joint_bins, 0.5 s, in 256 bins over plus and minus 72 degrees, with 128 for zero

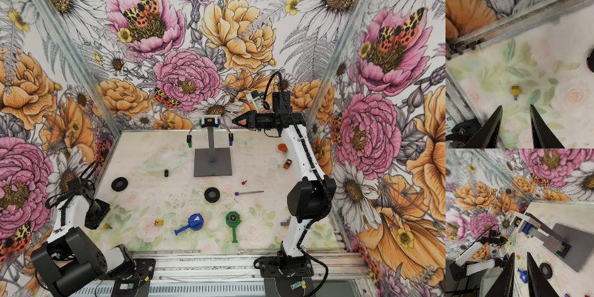R joints 5 107 114 -46 -61 15, 436 -120 362, 30 90 -30, 52 -42 -74, 20. L joints 35 70 44 -54 -8 -35, 167 444 74, 7 20 -98, 94 -34 -1, 43. Camera -140 -58 887, 64 -1 -77, -1 -100 0

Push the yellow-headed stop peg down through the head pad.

128 128 128 128 128 128 54 129 128 125 135 128 130 118
